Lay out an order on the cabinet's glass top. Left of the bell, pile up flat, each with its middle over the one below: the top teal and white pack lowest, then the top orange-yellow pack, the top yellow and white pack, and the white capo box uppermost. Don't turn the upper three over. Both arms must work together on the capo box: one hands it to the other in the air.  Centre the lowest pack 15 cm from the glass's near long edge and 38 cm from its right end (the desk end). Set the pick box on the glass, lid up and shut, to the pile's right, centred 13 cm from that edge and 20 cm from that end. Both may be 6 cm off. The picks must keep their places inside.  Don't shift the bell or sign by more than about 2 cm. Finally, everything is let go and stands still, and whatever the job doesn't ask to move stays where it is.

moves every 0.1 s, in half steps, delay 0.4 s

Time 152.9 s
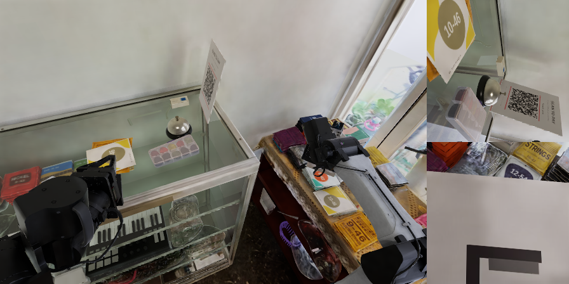C547 R595644365552568552578488439081 L445596320501528596503404528049

R463434456516482493490 L538502495508524507505
R463434451516480493490 L542500492510524508505
R471444459513484494490 L536502495508522507500
R466442455515480495490 L542502491510524508500
R465440452517480496490 L542502491509524510500
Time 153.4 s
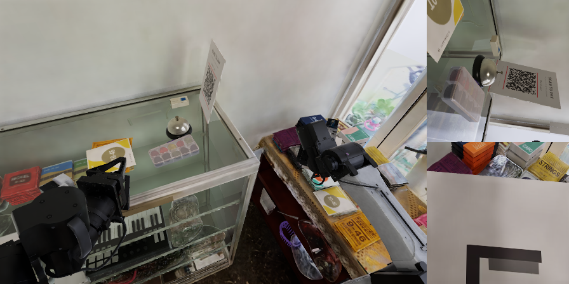C547 R585634359546562563585489449081 L450595318512523597509403522050

R471454459512482496490 L535504492507522509500
R469452458513480499490 L535502492510522508500
R468452455513480499490 L539506487512524509500
R453448450513472499490 L548510482513528511505
R448446446515470501490 L553508480513532509505
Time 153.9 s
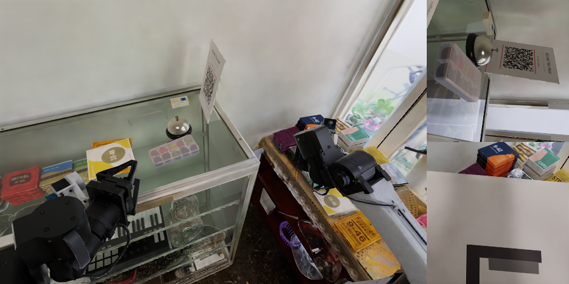C547 R577626353539557573591490459081 L456596317523519595514402516053

R452450447515470501490 L548508480513530509505
R452456447513470501490 L547508477515530510500
R448462450512468502490 L551510474515530510500
R448466452509466504490 L549512472517530511500
R443472452507466505490 L547512473517530511500
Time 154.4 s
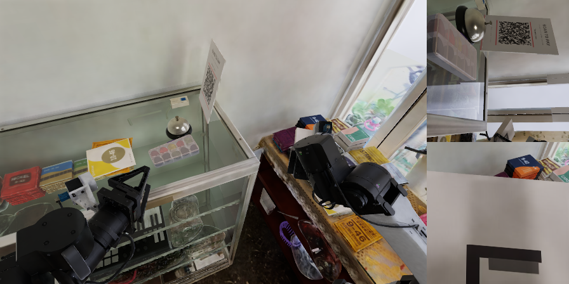C547 R565618344523551583597493478081 L463598313537515592520402507058

R437474452506464507490 L543514472518528509500
R430480449504462506490 L542514469518528509505
R426486448502460507490 L545516468518530509505
R424490447500460506490 L540516468518526509500
R421492448499460508490 L537516469518526509500
